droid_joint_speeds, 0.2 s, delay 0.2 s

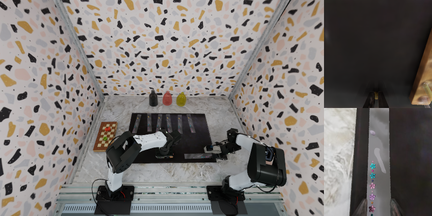R joints -14 88 41 -52 -32 -109, 206 -263 27, 2 56 -83, 100 3 4, 31. L joints -52 110 71 -52 0 -56, 200 38 19, -2 1 -100, 6 -100 -1, 5. Camera -122 60 878, 65 -1 -76, 0 -100 1

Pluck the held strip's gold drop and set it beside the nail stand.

[-0.03, 0.02, 0.01, -0.01, -0.03, -0.03, 0.78, 0.00, 0.00, 0.00, 0.00, 0.00, 0.00, 0.99]
